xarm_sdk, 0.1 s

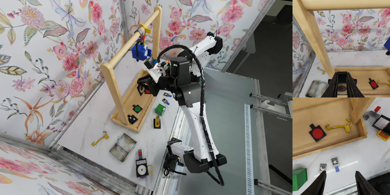R 193 -160 168, 40 -18 -90, -32 -95 5, 57. L 260 172 459, 95 -2 -30, -3 -100 -2, 18. Camera 92 508 883, 22 -52 -83, -92 -38 -1
right.set_servo_cartesian([192.6, -159.6, 168.2, 176.6, -25.8, -17.0])
right.set_gripper_position(519)
left.set_servo_cartesian([259.9, 171.7, 459.5, -176.2, -72.2, -5.2])
left.set_gripper_position(161)

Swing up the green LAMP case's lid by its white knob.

right.set_servo_cartesian([181.7, -132.5, 164.1, 177.0, -22.7, -17.9])
right.set_gripper_position(509)
left.set_servo_cartesian([258.6, 189.9, 441.3, -176.6, -68.9, -7.6])
left.set_gripper_position(103)
